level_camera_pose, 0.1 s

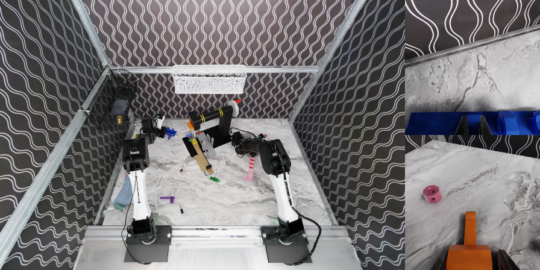R 363 888 615, 83 42 37, 41 0 -91, 47. L -268 872 763, 29 54 79, 94 0 -35, 10. Camera 900, 0 78 63, 100 0 0
R591722404583542537541500409047 L433718441529554579594500465010

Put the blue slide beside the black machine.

R591722404583542537541501409047 L436708437531555578593500462000
